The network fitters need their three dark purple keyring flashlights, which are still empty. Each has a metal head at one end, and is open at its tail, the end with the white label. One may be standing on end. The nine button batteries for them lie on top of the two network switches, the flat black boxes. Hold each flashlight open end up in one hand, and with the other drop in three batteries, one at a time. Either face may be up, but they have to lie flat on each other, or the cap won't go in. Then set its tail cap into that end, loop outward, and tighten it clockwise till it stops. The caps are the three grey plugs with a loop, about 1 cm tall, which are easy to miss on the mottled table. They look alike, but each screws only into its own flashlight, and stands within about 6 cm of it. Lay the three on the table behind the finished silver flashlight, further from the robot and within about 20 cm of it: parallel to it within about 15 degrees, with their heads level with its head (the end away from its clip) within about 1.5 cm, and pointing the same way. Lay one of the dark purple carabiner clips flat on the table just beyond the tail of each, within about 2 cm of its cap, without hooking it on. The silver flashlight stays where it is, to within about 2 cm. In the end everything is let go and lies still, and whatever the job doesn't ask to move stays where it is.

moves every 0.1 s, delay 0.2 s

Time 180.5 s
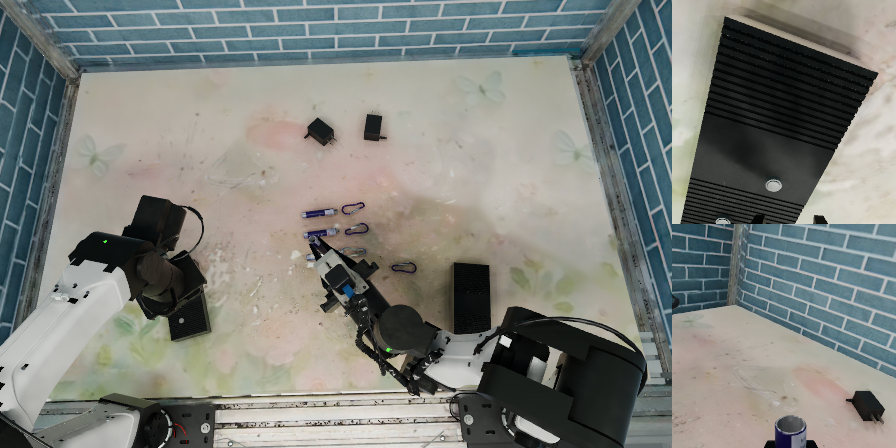C569 R489666305439496579578479559012 L433694289502600501581497559021

L498502499
L499502499
L500502499
L500502499
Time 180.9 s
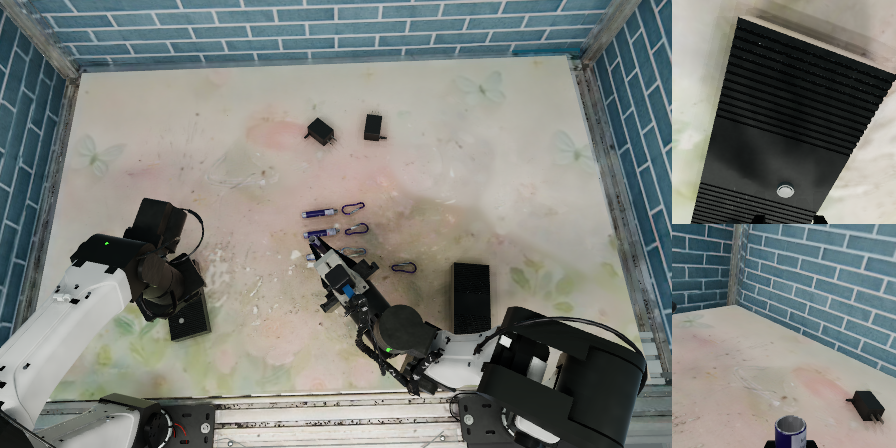C569 R489666305439496579578479559012 L432695289500600501581499558021

hold
hold
hold
hold
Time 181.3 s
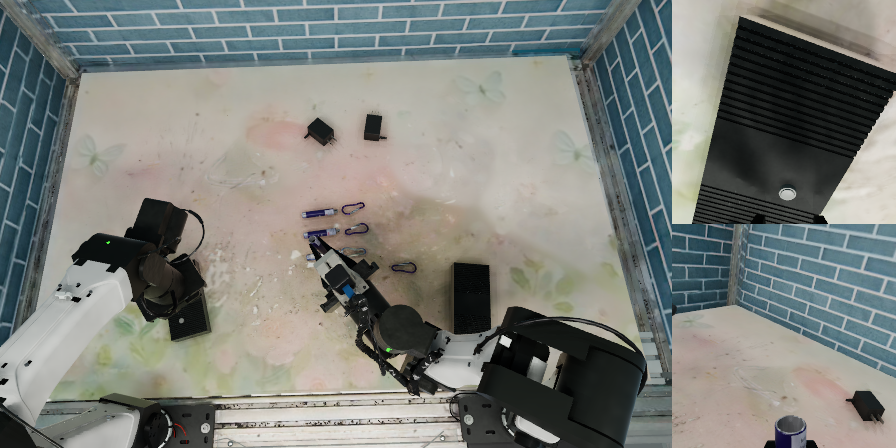C569 R489666305439496579578479559012 L432696289500600500581500558021

L500503499
L501506499
L501508499
L501509501
L502509502
L502506502
L502503502
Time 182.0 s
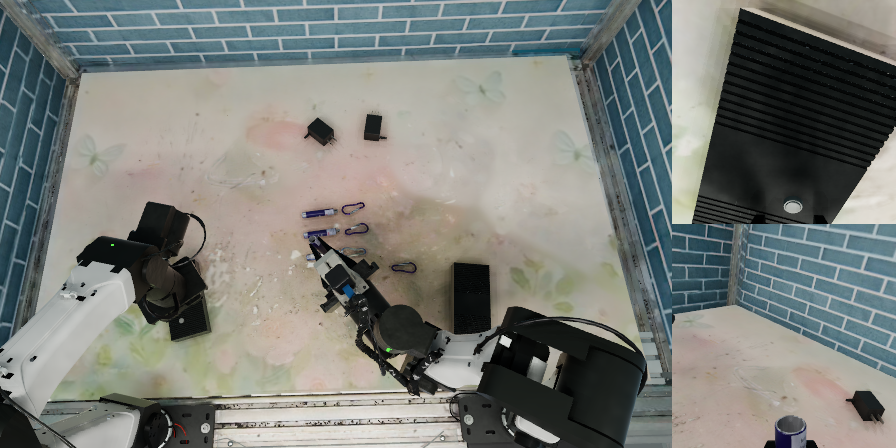C569 R489666305439496579578479559012 L431699288500600499581501558021

L502501502
L501501502
L501501501
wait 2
L501501501500500499480
L501501501500500499480
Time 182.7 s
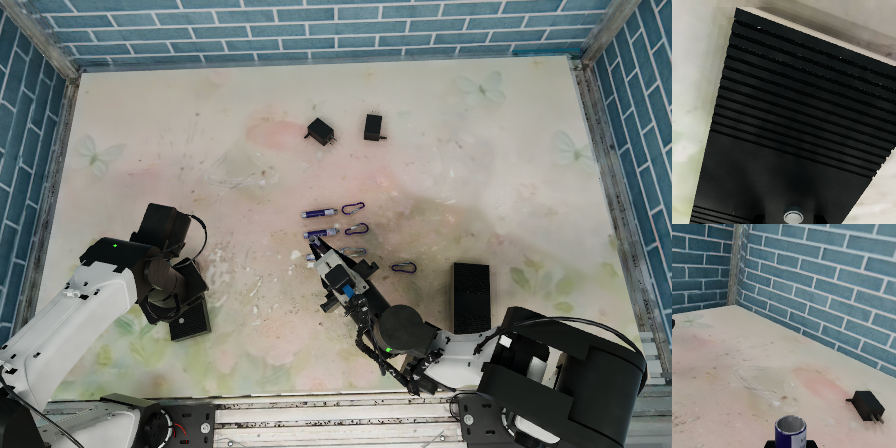C569 R489666305439496579578479559012 L431699288500600499581501558021

L500501499500500500493
L501501499499500500495
L500501498499500500495
L500501498499500500495
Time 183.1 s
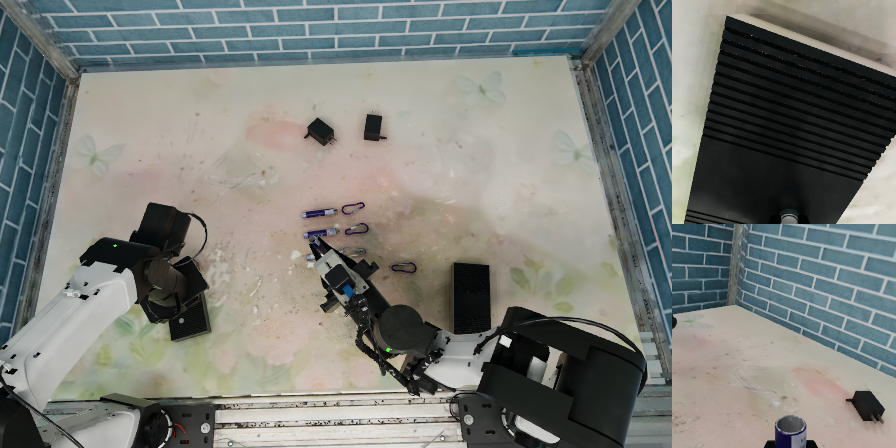C569 R489666305439496579578479559012 L432700289500600500581500558007

L500491499
L501482499
L510461502499500497495
L519441506499500495495
L527428509500499493495
L530425503498499492495
L529428495495498492495
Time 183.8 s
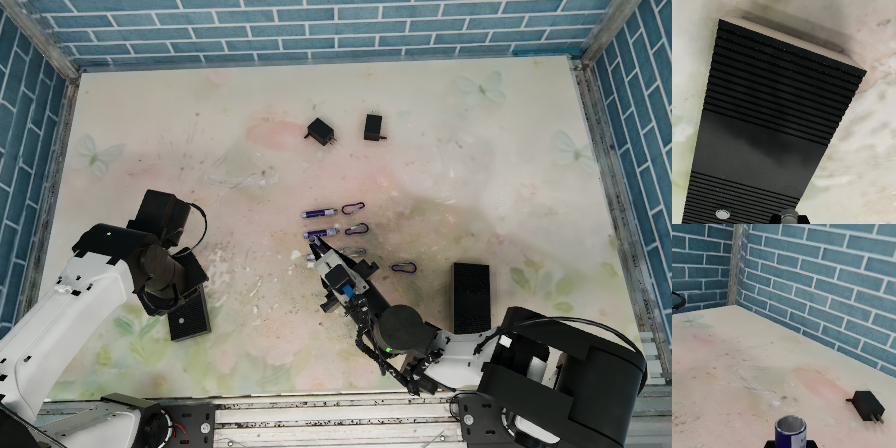C569 R489666305439496579578479559012 L435690292502600500582498558007

L528430492494498492495
L531434492493498492495
L535437493494498492495
L545447496495499490495
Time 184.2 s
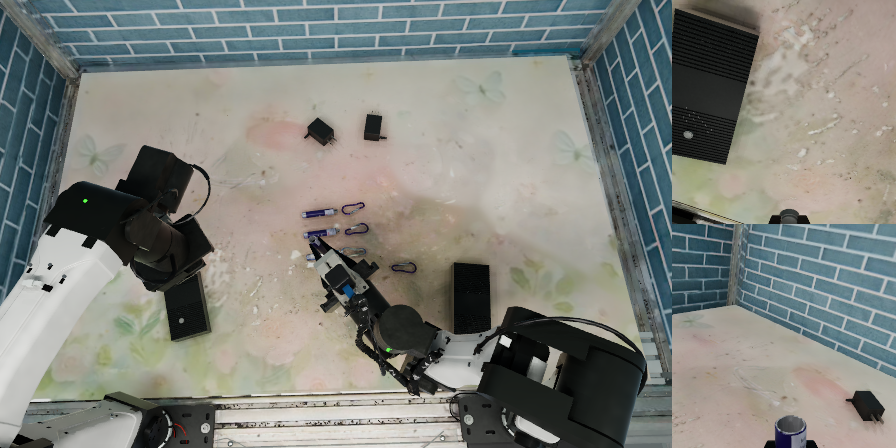C569 R489666305439496579578479559012 L444668297509599504582490557007

L552456498497498488495
L559472501495498489495
L564483506494497490495
L567493510493497492495
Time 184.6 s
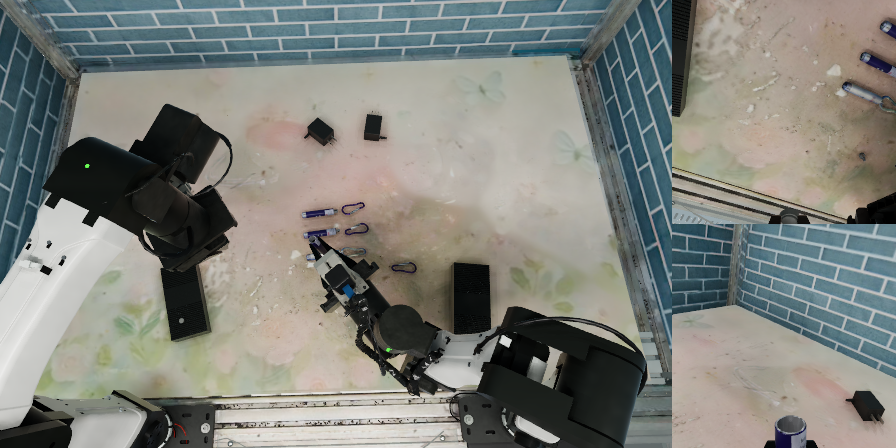C569 R489666305439496579578479559012 L459653300518598503582484555007

L568497511493496493495
L555503506495496494495
L542508500496496495495
L525509496497497496495
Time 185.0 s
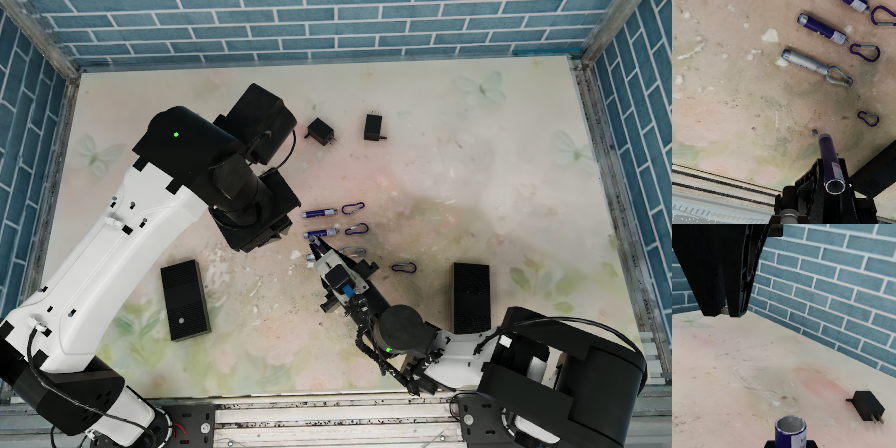C569 R489666305439496579578479559012 L480654305523597497581483556007

L517509497499497496495
L511506497499498496495
L508500498500499496495
L508492499501499495495
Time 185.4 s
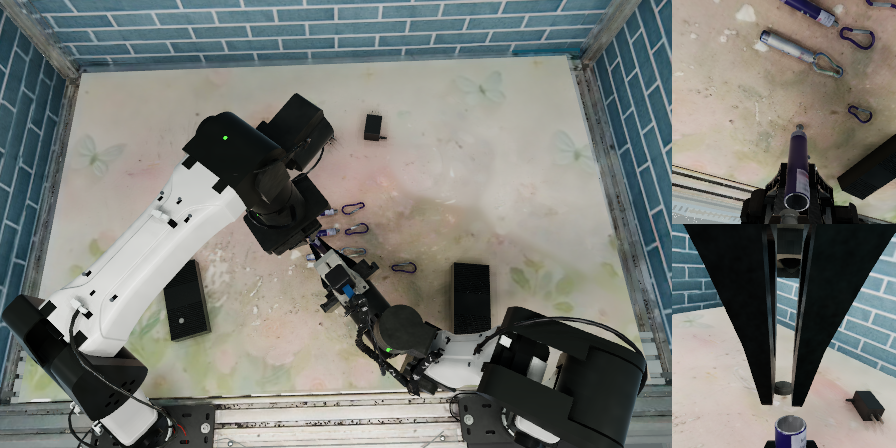C569 R489666305439496579578479559012 L487659304523597494580485558007

L507490499501500496495
L506491497500500496495
L505491497500500496495
L505491498500500497495
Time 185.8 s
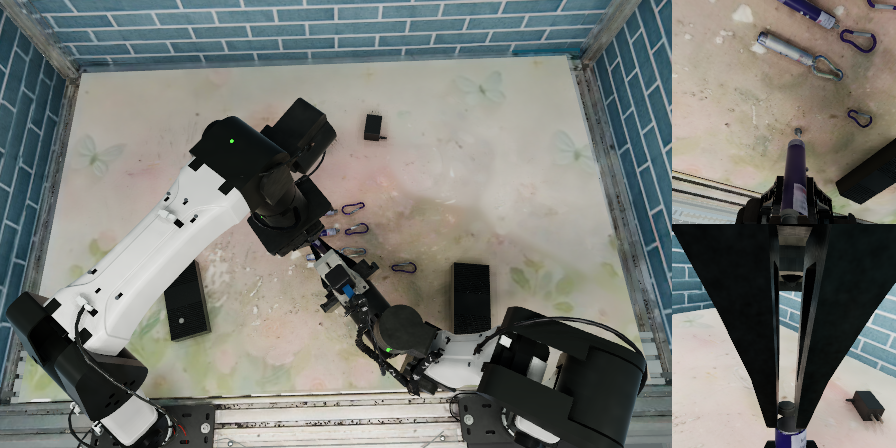C569 R489666305439496579578479559012 L488660304523597494579484559007

L503491499
L502492499
L501495500
L499498499
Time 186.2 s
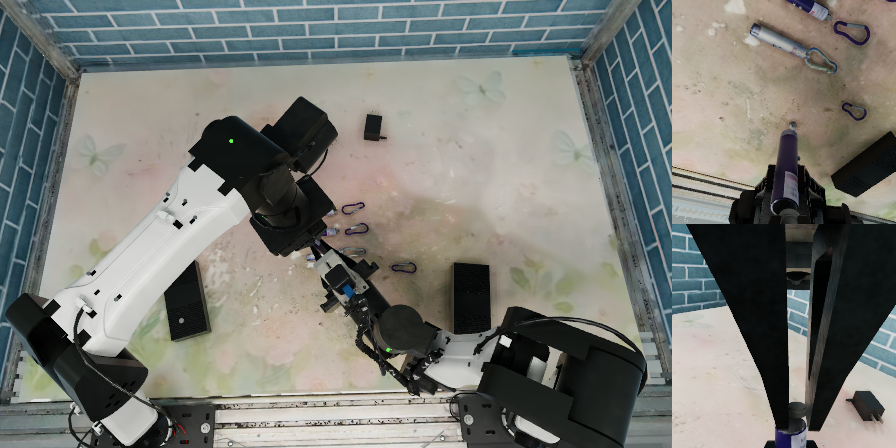C569 R489666305439496579578479559012 L489659304526596494579482559007

L499498499
L499498499
L499498499
L499498499
L499498500
L499498500
L499498500
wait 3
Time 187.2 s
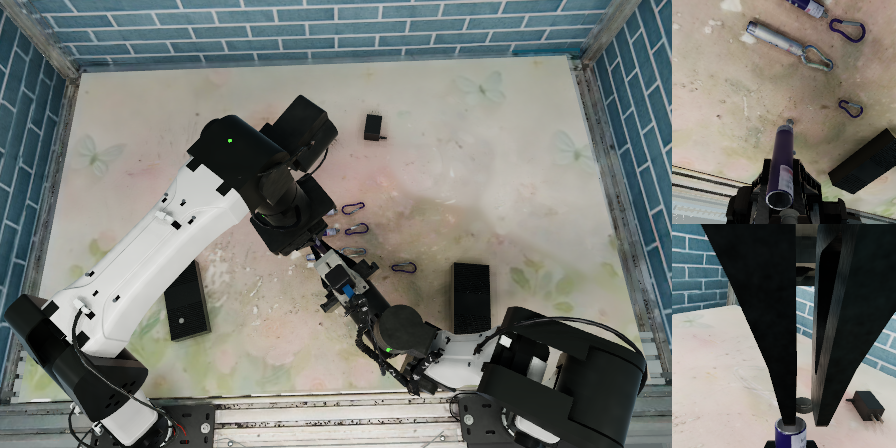C569 R489666305439496579578479559012 L489658304527596494579482559007

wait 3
L499503500
L499506499
L499507499
L499508499
L500508501
L501508501
L501507501
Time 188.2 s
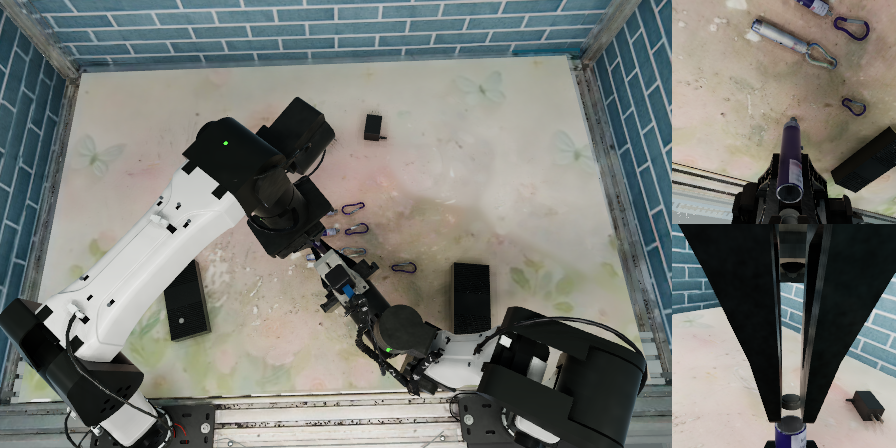C569 R489666305439496579578479559012 L489658303526596494579482559007

L500506501
L501504501
L500503501
hold
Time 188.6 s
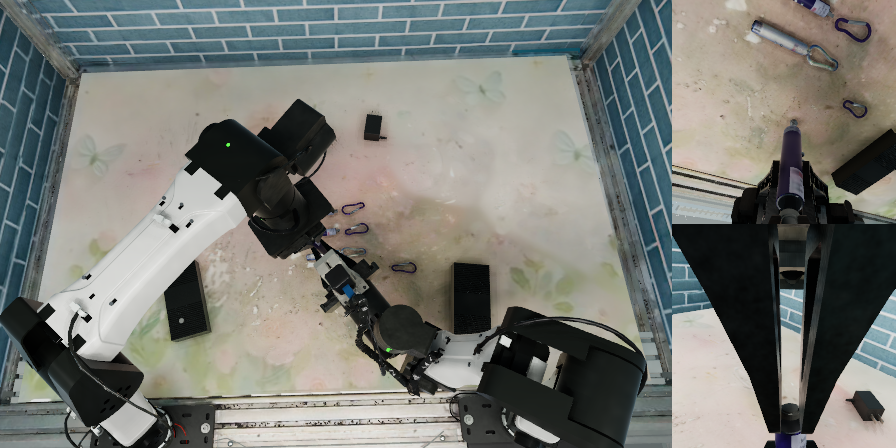C569 R489666305439496579578479559012 L489659303526596494579482559007

hold
hold
L500501500500500500514
L500501500500500500509
L500501500500500500506
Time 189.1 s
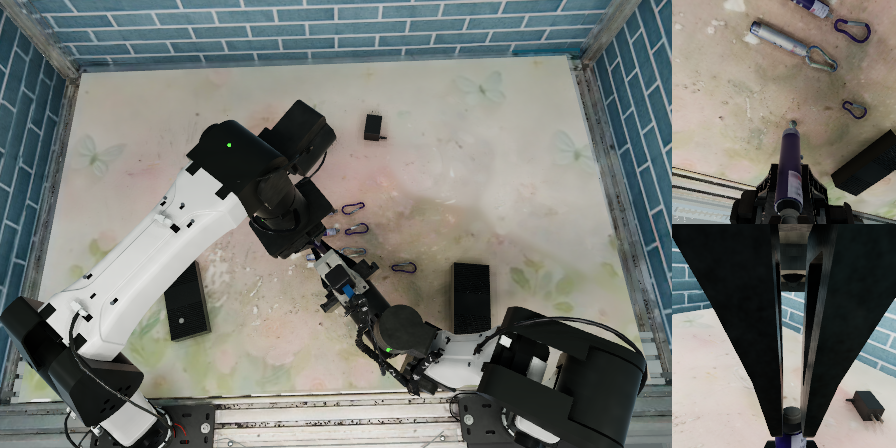C569 R489666305439496579578479559012 L489660303526596494579482559007

hold
hold
hold
hold
